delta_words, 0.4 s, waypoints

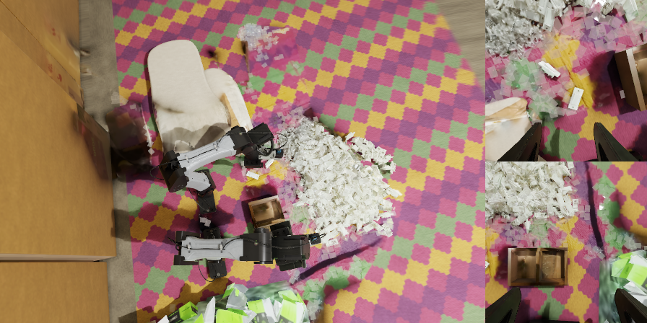R 158 979 50, 47 88 11, 22 0 -97, 92. L 66 1118 384, 31 95 -1, -7 1 -100, 53. Camera 1292, 0 95 32, 100 0 0

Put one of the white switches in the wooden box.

L left 26 down 110 near 12 tipaway 1 cw 18 tipleft 7 close 2
